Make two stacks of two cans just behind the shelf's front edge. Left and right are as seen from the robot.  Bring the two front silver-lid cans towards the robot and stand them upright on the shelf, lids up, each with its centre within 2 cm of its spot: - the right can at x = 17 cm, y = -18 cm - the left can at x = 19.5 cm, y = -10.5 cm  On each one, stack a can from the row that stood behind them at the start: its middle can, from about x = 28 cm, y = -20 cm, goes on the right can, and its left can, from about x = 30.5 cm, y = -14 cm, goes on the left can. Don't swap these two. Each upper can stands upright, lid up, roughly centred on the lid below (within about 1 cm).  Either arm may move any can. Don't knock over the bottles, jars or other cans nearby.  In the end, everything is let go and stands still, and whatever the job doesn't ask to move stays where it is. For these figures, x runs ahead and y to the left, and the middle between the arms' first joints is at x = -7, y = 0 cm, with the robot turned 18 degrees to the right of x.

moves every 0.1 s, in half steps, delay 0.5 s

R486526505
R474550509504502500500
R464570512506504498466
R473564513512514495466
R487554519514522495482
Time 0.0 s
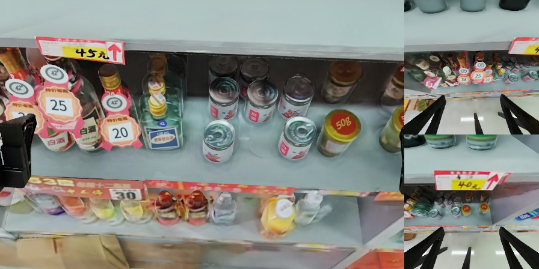C562 R570604306503553584600501496093 L444606312506554584600500493093

R507526518516526497500
R515524525518530499500
R509526532520530499500
R490546535518522499500
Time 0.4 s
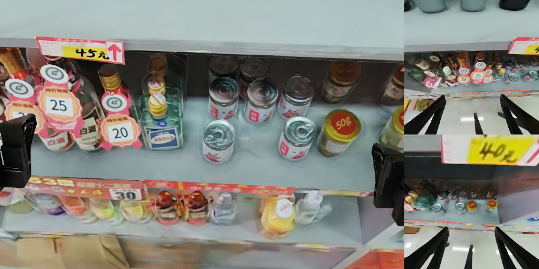C562 R561617307496556583600501504060 L444606312506554584600500493093

R497526526518522501500
R508518534520526501500
R504516544524526503500
R488534551522520503500
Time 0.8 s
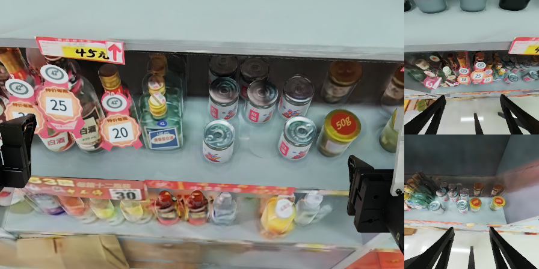C562 R555630310498555583600500502060 L444606312506554584600500493093

R490522540518516503500
R490516548518516505500
R487512557522516505500
R481526563520512505500
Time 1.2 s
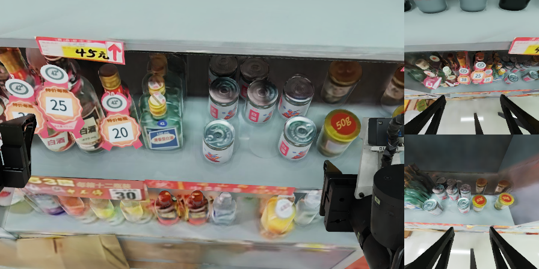C562 R553637313503553585600498498060 L444606312506554584600500493093

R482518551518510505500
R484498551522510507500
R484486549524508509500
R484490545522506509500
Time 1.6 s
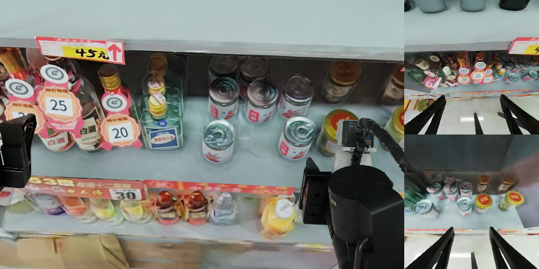C562 R549648319507552585600496494060 L444606312506554584600500493093

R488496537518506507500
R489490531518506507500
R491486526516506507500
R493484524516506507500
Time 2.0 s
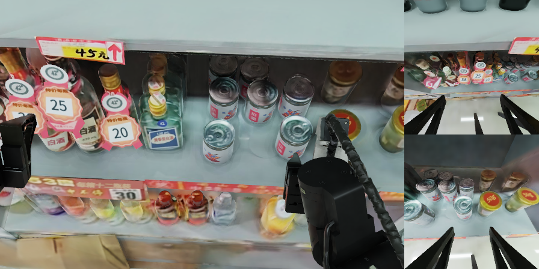C562 R547654324509551585600496492060 L444606312506554584600500493093

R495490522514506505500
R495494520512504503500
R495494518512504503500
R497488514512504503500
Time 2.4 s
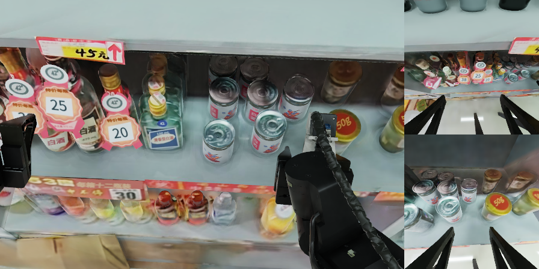C562 R545657328510550586600496491060 L444606312506554584600500493093

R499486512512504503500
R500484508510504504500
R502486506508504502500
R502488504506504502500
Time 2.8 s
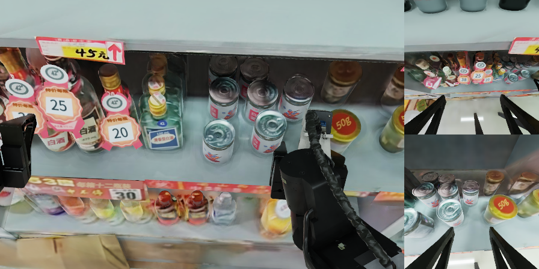C562 R544659330510549587599497490060 L444606312506554584600500493093

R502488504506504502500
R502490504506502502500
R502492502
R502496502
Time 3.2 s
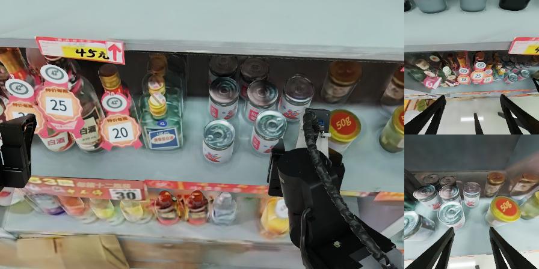C562 R544659331510547588599498490060 L444606312506554584600500493093

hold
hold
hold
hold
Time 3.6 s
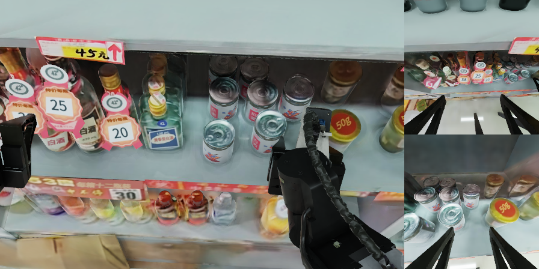C562 R544658332510545589599499489060 L444606312506554584600500493093

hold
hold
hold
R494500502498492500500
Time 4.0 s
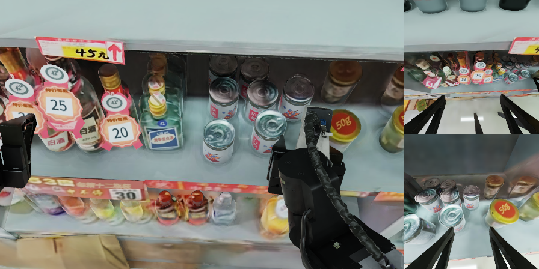C562 R544657332510545589599499489060 L444606312506554584600500493093

R488500505498484500500
R482498507498474500500
R476500507496466498500
R470498509496460498512
R464498508496456498512
R462498510496454500507
R458494510498452500500
R457494514498452500500
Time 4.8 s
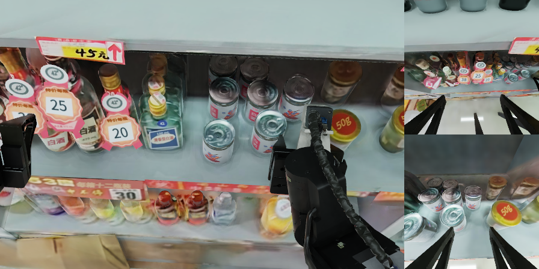C562 R543657332504545589600499496060 L444606312506554584600500493093

R455492518496454500500
R455502530490464500500
R460508540486474499500
R464522544480484495500
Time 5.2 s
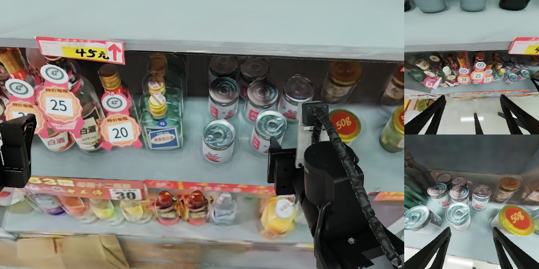C562 R541658333489548587599499513071 L444606312506554584600500493093

R472526545480490495500
R476526539480492495500
R479526533480494495500
R481522523484494495500
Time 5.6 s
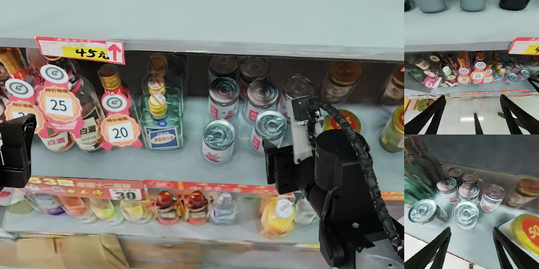C562 R537661336476554580596500529071 L444606312506554584600500493093

R485520517486496497500
R488514509490496496460
R492510504492496498460
R492504502494496498460
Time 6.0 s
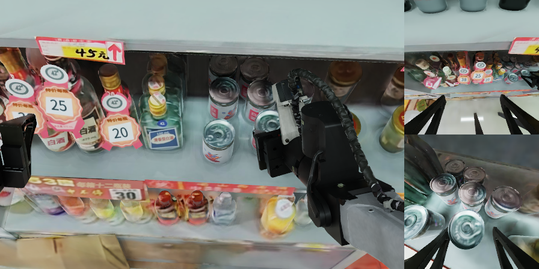C562 R534666344477564573595500531071 L444606312506554584600500493093

R494504502496498498460
R494504504496498498460
R494504504496496500460
R496484490496498500490
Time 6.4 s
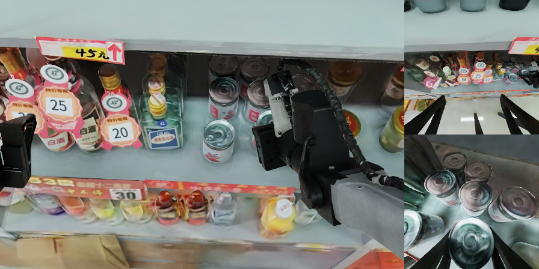C562 R533668345476566571595500532052 L444606312506554584600500493093

R501466476498502500490
R504466458502514502490
R504468456508524506490
R508484462510526506490
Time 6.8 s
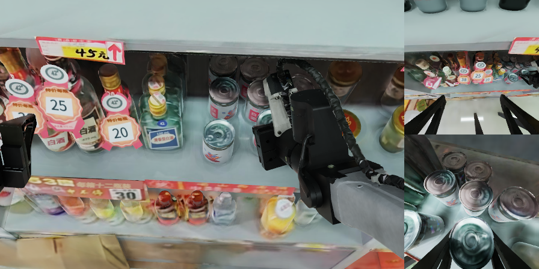C562 R533668345477567571595500532052 L444606312506554584600500493093

R514502465506526506490
R519504475506526504490
R513496481508522506490
R511490487510520506490
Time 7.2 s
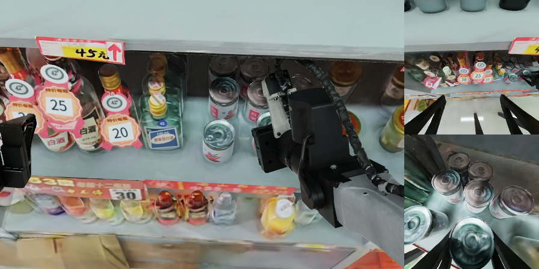C562 R531663341477567571595499531052 L444606312506554584600500493093

R512488489510518506490
R511490487510516506490
R509490488510516506490
R510492490510514506490
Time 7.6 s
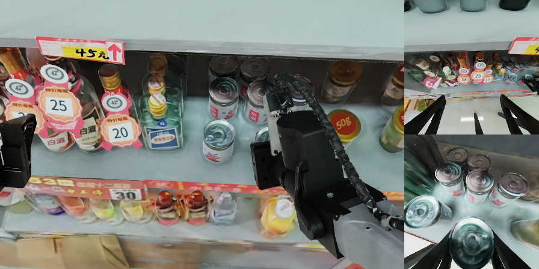C562 R532666334484567572597499523052 L444606312506554584600500493093

R510490496508512506490
R510490502508510506490
R508486504508508504490
R506486504508508504490
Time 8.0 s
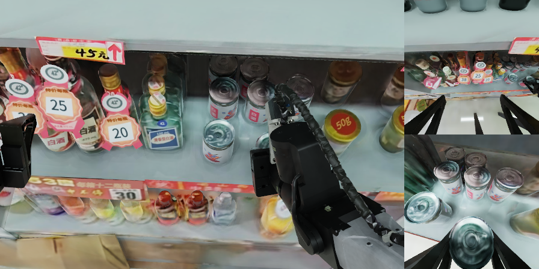C562 R532666332487566574598499518052 L444606312506554584600500493093

R506488504508506504490
R504488504508506504490
R504488504506504504490
R502490506506504504490
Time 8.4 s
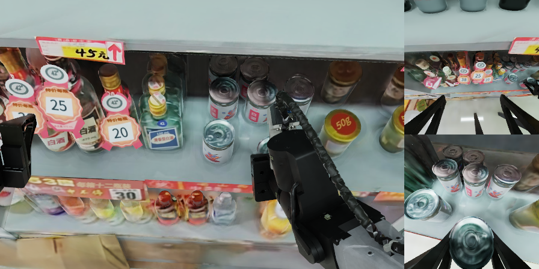C562 R533666331489565575599499515052 L444606312506554584600500493093

R500490506504502504490
R500496504
hold
hold
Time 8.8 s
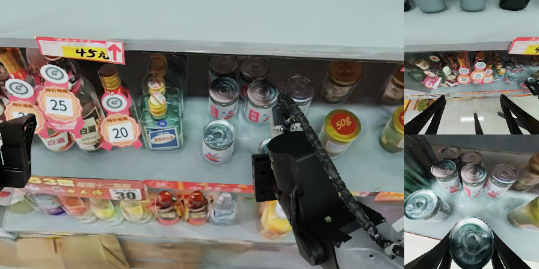C562 R533666330490564576599500514052 L444606312506554584600500493093

hold
hold
R500508498498498498490
R500516498494498496490
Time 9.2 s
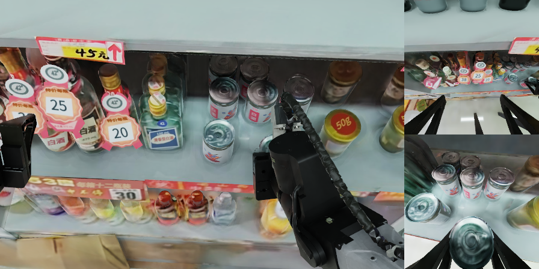C562 R533665331490563577599501513052 L444606312506554584600500493093

R500522496492498496490
R500530494490498494490
R500524496492498496521
R500516496494498496521
R500510498496498498519
R500514494494498496500
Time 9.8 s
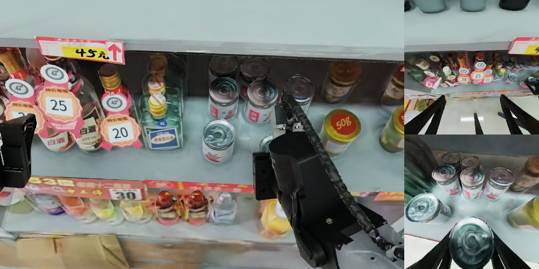C562 R533666331490563577599501513052 L444606312506554584600500493093

R502516494494498496500
R502516492492498496500
R504488490496500496500
R501458488500498498500
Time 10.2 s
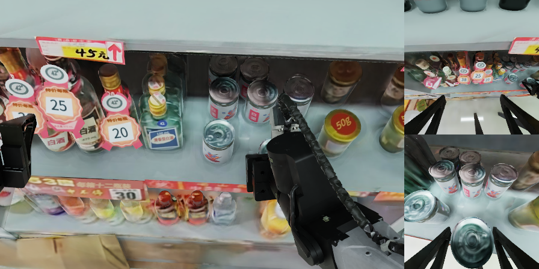C562 R533667331490564576599500513071 L444606312506554584600500493093

R495416488506500500500
R488384491514502501500
R462422492514510499500
R445478488510518496500
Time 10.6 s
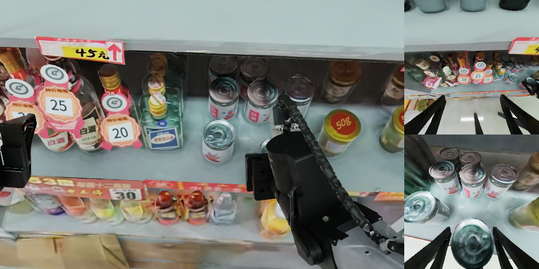C562 R533667331490565576599500513071 L444606312506554584600500493093

R441522489506524494500
R466518500508526496500
R474492511516528503500
R473470521523528511500
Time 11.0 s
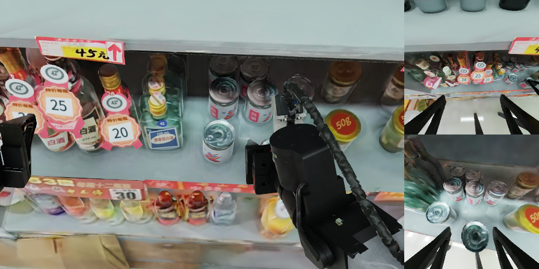C562 R527650330487556582599502515071 L444606312506554584600500493093

R467476520520524509500
R471484513516520507500
R479484513514518505500
R483482513514516505500
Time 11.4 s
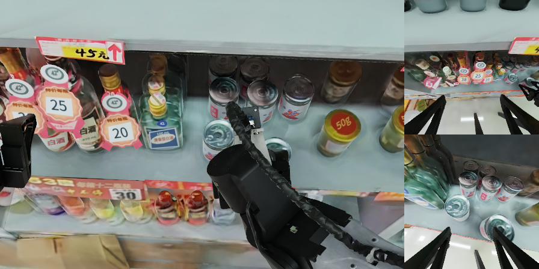C562 R519658327495558582599495509071 L444606312506554584600500493093

R484484511512514505500
R484486509510512504500
R484488507510510504500
R482488507510510504500
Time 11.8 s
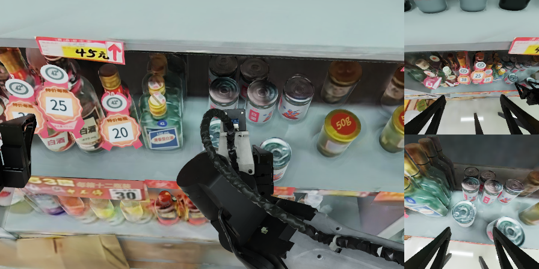C562 R515658328499554584600496503071 L444606312506554584600500493093

R488488507508508502500
R494486506506508502500
R498486506506506502500
R500488506504506502500
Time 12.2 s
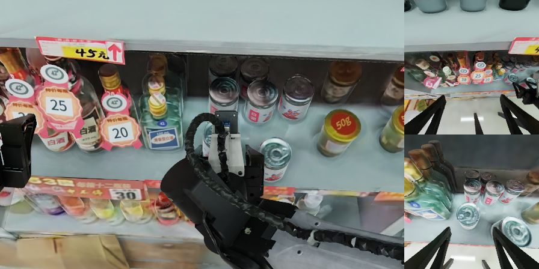C562 R512658329502551586600497499071 L444606312506554584600500493093

R500490504
R500490504
R500494502
hold
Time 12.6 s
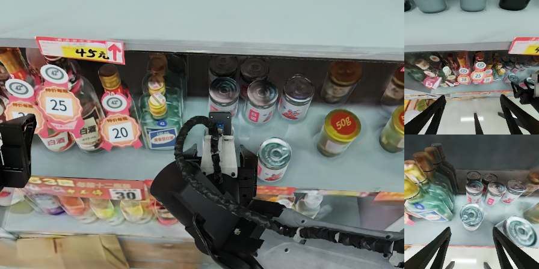C562 R510658329503549587600499497071 L444606312506554584600500493093

R504502498
R504502498
hold
hold
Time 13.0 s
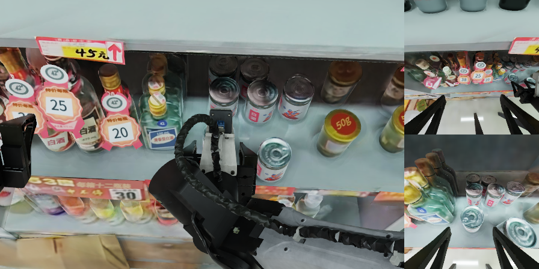C562 R510656330504547588600500496071 L444606312506554584600500493093

hold
hold
R500516510492498500500
R501534522484498501500
